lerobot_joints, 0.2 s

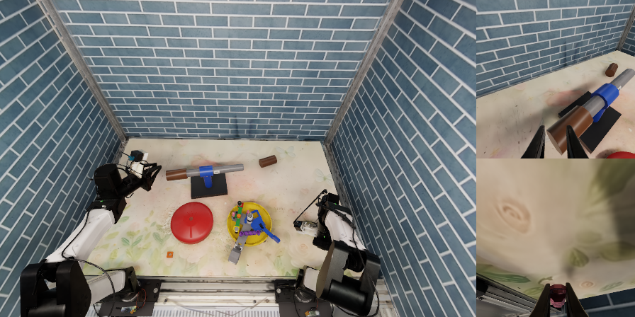R joints -21 75 39 -56 15 -80, 151 -409 41, -13 -23 -97, 86 -50 1, 15. L joints 6 69 41 10 35 10, 379 245 232, 83 -49 -27, -51 -86 1, 20. Camera -108 -59 899, 63 -1 -78, 0 -100 2
{"right_j1.pos": -20.8, "right_j2.pos": 75.3, "right_j3.pos": 39.3, "right_j4.pos": -55.6, "right_j5.pos": 14.9, "right_j6.pos": -80.5, "right_grip.pos": 16, "left_j1.pos": 5.7, "left_j2.pos": 69.1, "left_j3.pos": 40.9, "left_j4.pos": 9.9, "left_j5.pos": 34.7, "left_j6.pos": 9.6, "left_grip.pos": 22}

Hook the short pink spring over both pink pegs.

{"right_j1.pos": -20.7, "right_j2.pos": 73.4, "right_j3.pos": 41.8, "right_j4.pos": -60.7, "right_j5.pos": 14.9, "right_j6.pos": -80.4, "right_grip.pos": 0, "left_j1.pos": 5.7, "left_j2.pos": 69.1, "left_j3.pos": 40.9, "left_j4.pos": 9.9, "left_j5.pos": 34.7, "left_j6.pos": 9.6, "left_grip.pos": 23}
